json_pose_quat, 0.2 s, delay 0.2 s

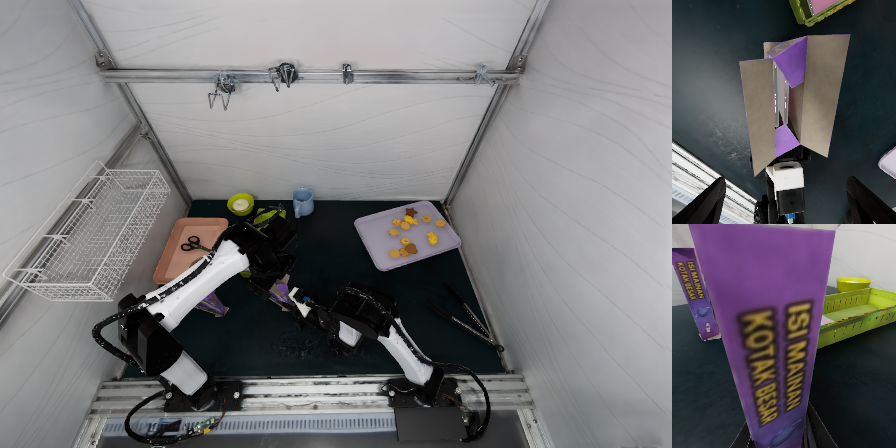R 265 97 45, 54 83 -12, 84 -55 0, 26. L 258 108 199, 13 -8 -99, 83 -54 15, 87. Camera -125 -41 927, 63 -2 -78, -2 -100 1
{"right": {"position": [0.265, 0.097, 0.045], "rotation": [0.317, -0.658, -0.356, -0.583], "gripper": 0.026}, "left": {"position": [0.258, 0.108, 0.199], "rotation": [0.066, 0.877, 0.473, 0.040], "gripper": 0.087}}

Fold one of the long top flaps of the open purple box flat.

{"right": {"position": [0.263, 0.098, 0.046], "rotation": [0.319, -0.656, -0.359, -0.582], "gripper": 0.021}, "left": {"position": [0.292, 0.124, 0.178], "rotation": [0.079, 0.878, 0.470, 0.045], "gripper": 0.088}}
